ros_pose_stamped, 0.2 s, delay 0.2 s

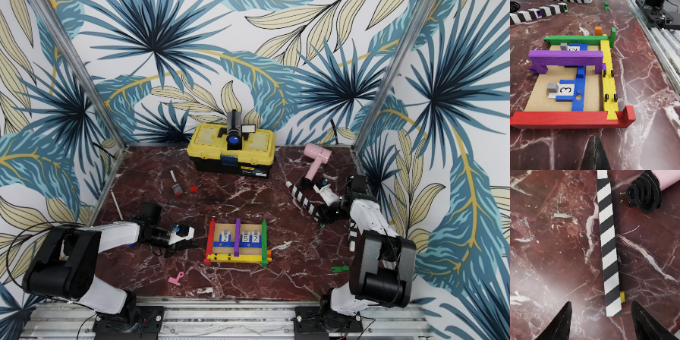R 334 -323 91, 40 30 -87, 50 -86 -6, 54. L 214 130 62, -1 -87 -49, -100 1 0, 0. Camera -109 -63 898, 62 -1 -79, 0 -100 2
right_pose: {position: {x: 0.3343, y: -0.3233, z: 0.0914}, orientation: {x: -0.934, y: -0.246, z: -0.240, w: 0.096}}
right_gripper: {position: 0.0535}
left_pose: {position: {x: 0.2137, y: 0.1300, z: 0.0623}, orientation: {x: 0.609, y: -0.614, z: 0.352, w: 0.359}}
left_gripper: {position: 0.0000}

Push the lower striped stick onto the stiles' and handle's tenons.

right_pose: {position: {x: 0.3593, y: -0.3268, z: 0.0674}, orientation: {x: -0.918, y: -0.273, z: -0.275, w: 0.085}}
right_gripper: {position: 0.0539}
